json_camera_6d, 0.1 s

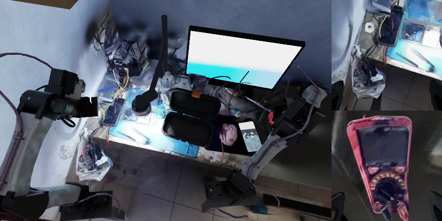R 581 51 967, 1 53 85, 98 15 -11, 89. L -304 -4 735, 0 6 100, 100 -9 1, 90. Camera 937, -2 -53 -85
{"right": {"position": [0.581, 0.051, 0.967], "rotation": [0.183, -0.837, 0.516, 0.983, 0.150, -0.106], "gripper": 0.089}, "left": {"position": [-0.304, -0.004, 0.735], "rotation": [-0.086, -0.995, 0.056, 0.996, -0.086, 0.010], "gripper": 0.090}}

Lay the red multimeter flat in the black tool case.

{"right": {"position": [0.582, 0.058, 0.979], "rotation": [0.150, -0.842, 0.518, 0.989, 0.122, -0.089], "gripper": 0.090}, "left": {"position": [-0.304, -0.004, 0.734], "rotation": [-0.086, -0.995, 0.056, 0.996, -0.086, 0.010], "gripper": 0.090}}
